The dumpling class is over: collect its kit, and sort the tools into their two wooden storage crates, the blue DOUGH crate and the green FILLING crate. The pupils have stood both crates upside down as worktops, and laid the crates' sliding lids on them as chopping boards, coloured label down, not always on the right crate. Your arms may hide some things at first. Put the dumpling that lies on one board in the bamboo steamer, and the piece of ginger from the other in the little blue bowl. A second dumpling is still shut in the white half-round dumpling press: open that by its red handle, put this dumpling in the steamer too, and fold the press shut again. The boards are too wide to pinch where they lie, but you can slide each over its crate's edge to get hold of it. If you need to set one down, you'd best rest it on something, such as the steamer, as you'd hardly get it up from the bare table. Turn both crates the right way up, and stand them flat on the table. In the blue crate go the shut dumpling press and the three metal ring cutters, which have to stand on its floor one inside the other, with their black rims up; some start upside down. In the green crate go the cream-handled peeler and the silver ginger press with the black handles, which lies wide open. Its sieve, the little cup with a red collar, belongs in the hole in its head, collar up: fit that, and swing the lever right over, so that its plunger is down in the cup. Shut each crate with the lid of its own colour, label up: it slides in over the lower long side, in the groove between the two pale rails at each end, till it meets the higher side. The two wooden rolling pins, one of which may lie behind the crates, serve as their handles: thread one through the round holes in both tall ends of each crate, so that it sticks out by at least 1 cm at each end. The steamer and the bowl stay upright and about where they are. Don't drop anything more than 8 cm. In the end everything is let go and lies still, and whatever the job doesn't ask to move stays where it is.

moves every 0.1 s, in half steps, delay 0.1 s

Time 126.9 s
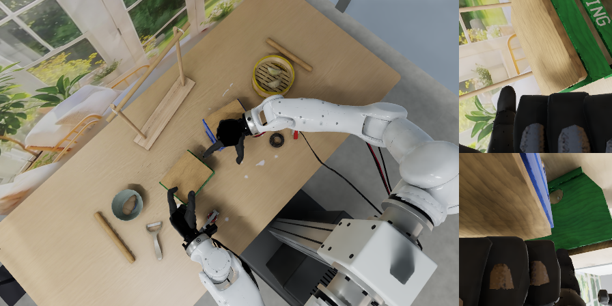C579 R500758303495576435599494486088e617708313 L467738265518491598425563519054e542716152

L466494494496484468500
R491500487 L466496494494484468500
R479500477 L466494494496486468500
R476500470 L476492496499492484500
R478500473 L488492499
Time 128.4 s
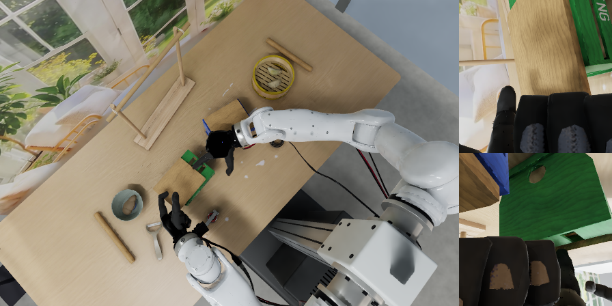C579 R490757292495575434599494486088e610711310 L459738263503493600443582508054e540719159

R498504494
R502506498
R502506500
R502506500
R502504500
R504504500
R504504500
R502504500
R504474504496502502500 L508480495507506486496
R503446510492504501500 L517462489514510473500
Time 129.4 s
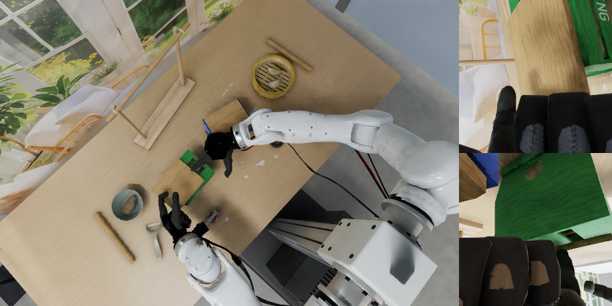C579 R491757291495575434599493486088e609711309 L461737263505490599447584511054e540719158

R495426520481510509500 L515450485516512471495
R488422525473512512500 L515452483516512471500
R490430531469514512500 L513452485514512475493
R490432531469514512500 L513452487511514479494
R490434531469514512500 L507460490507512488494e465486476
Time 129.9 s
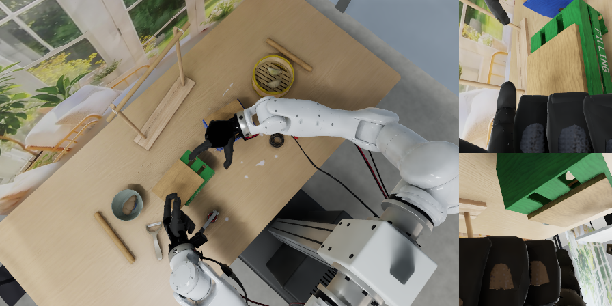C579 R489738298482554418597496476089e612710310 L465724260513474596474592528041e535718155

R490434531469514512500 L498472494500508498500e463486476
R490436531469516512500 L496484496494506502493
R490438529467516512500 L494486498494506502495
R490436527467514512500 L488504495492500497500
R490434529469514512500 L480522493491494491500
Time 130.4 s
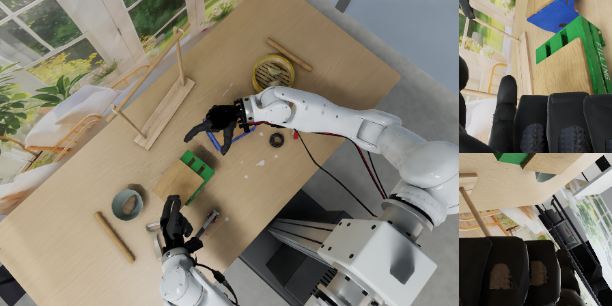C579 R487724304468528409594497466089e614711309 L464720259516478596475593526031e528715152

R495460520484510507500 L471548486487490485500
R498482506496504504500 L463568480483488483500
R498492498 L471560484485490487500
R498492500 L471558484487490485500
R500492500 L469558484487490483500
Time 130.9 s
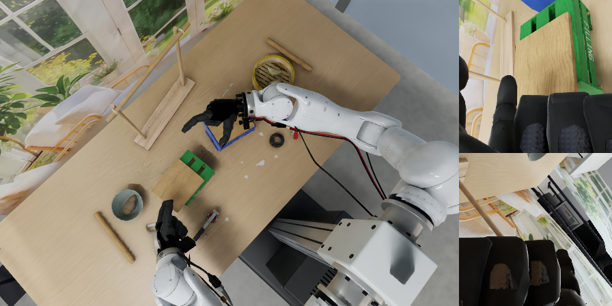C579 R486720306464521409592496462089e614712308 L457731256505486599485598515031e519710147

R500492502 L467558482485488485500e461478489
R500494502 L477542487489492489500e468482492
R500496500 L481536489491494491495
L481534489493494492495
L483530489492494494500
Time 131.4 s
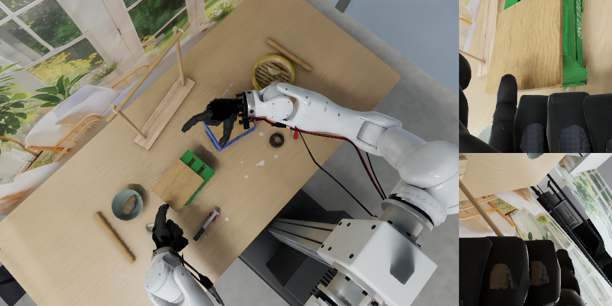C579 R486719306463520409592497462089e614712308 L451741253496495600494600505027e512707146

L487526489494496494500e477480490
L489522491494496496500e475478486
L489524489494496496500
L490520493496496496500
L489520491496496496500
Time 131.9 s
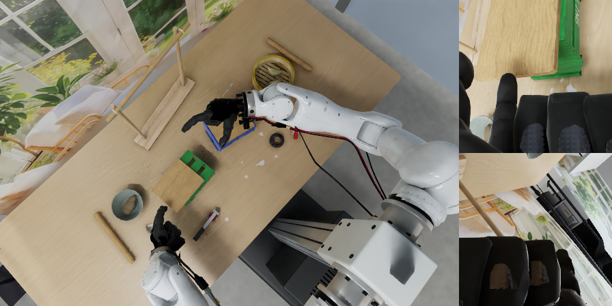C579 R486719306463520409592497462089e614712308 L449745252494498600497600502027e509704145

L492518494496496494500e471472488
L496514494496498496500e473472486
L495514492
L496510494
L496508494
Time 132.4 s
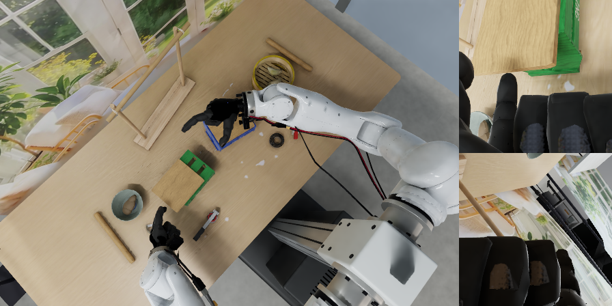C579 R486719306463520409592497462089e614712308 L449746252493499600499600501027e506702144

L496508494
L496508494
L498506496
hold
hold
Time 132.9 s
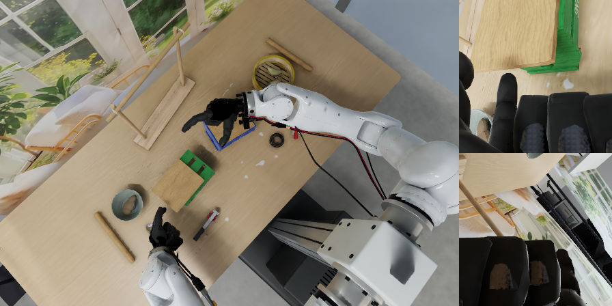C579 R486719306463520409592497462089e615712307 L448747251492500600499600500027e505701144

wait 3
R515500519486504503500 L490508493500500506500
R532500538473508508500 L481518487499500512500
R541508551469512508500 L495532490500500504500e481474489
R543510549468512506500 L510540499500500494500e478480495
R541508549468512506500 L513536513499500492500
R539508547470512506500 L509522523501500492500
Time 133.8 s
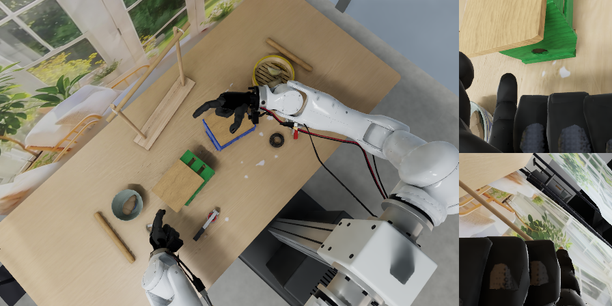C579 R495718316455491411589493456089e621713305 L447754250492500600497600499027e503698143

R526508530482508505500 L505508520e483496511
R523508523484506503500 L501502522e479492511
R522504525480506505500 L496500526
R522508525482506503500 L498498528
R517506519488506501500 L499498522
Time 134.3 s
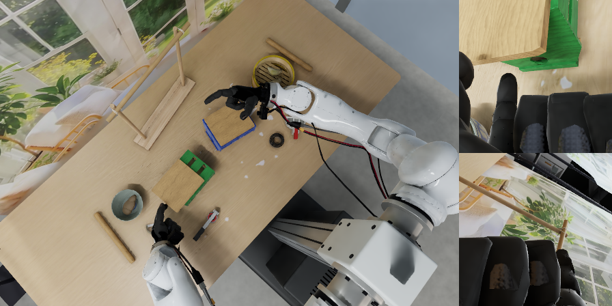C579 R501718324451473417587488452089e625714302 L448755256492500600499600500027e499699147

R509504509 L499498520e483494511
R502502502 L499498520e479490509
R500500500 L499500516
L499500516
L499498518
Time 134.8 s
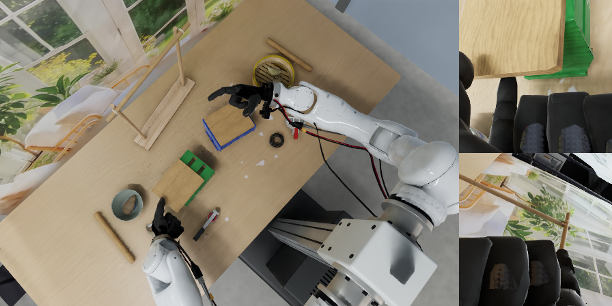C579 R503719325449471419586487451089e626714301 L447755260492500600499600500027e497698150

L499498518e485496511
L499498512e484490505
L498498504500500500475
L500500502500500500475
hold
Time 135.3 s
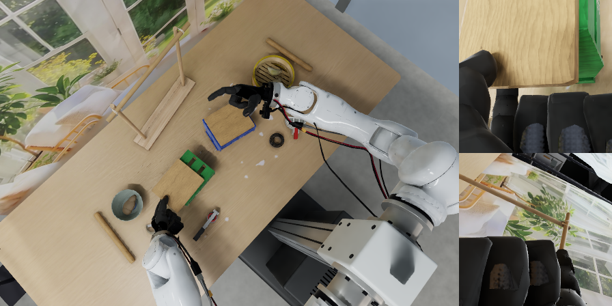C579 R503719325449471419586487451089e627715300 L447755262492499600500600501004e495697150

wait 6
R523510485486502501500 L506472502499502508499
R548520473474506500500 L512446503499506516499
R560534464470508496492 L523432510502512526499
R561530462468508498492 L529434516504514530499
R544522471478506499500 L527456512505510522499
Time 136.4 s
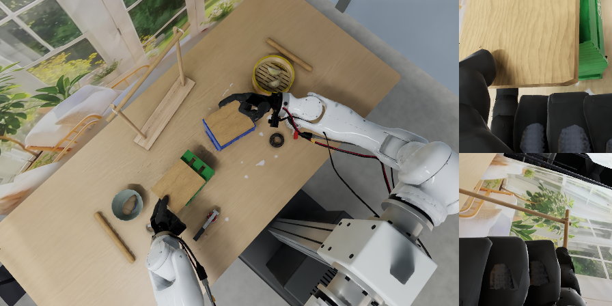C579 R513723319446455429584478450082e636715294 L449746262497500600483599499004e495694147

R544522473478506497500 L525454512505510522499
R554520469472508498500 L527448510502512528499
R544524471478506499500 L525454512503512522499
R544522471476506498492 L529456512503512522499
R552520469470508500492 L529450512502512528499
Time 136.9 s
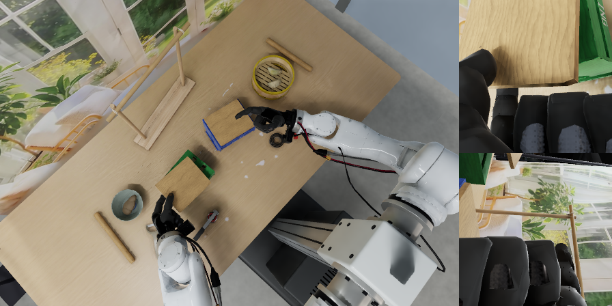C579 R524728313441442443581467451078e647713284 L454737264505500600463593502004e494690143

R544522471478504499500 L529456512503512522499
R544522473478504499500 L529456510503512522499
R552520469472508498500 L529448510502512528499
R542522471478506497500 L527456510503510522499
R542520471476506498492 L531456510504512524499
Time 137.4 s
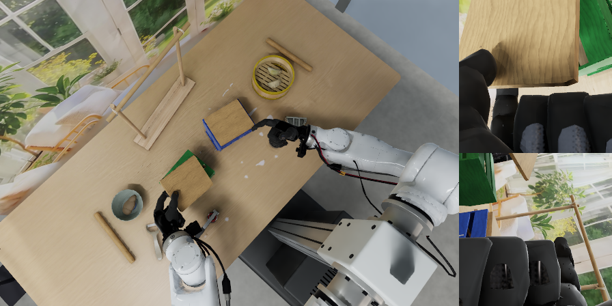C579 R536734305438432460577455456074e656708275 L459727265513502599443582506004e493685140

R550520471468508500492 L533446510504516532499
R548524469462506496494 L541446513504516534499
R538518474462506496500 L541452511506516534499
R527512480464506496495 L545462511508516535499
R521512483464504496500 L544468509508514535499
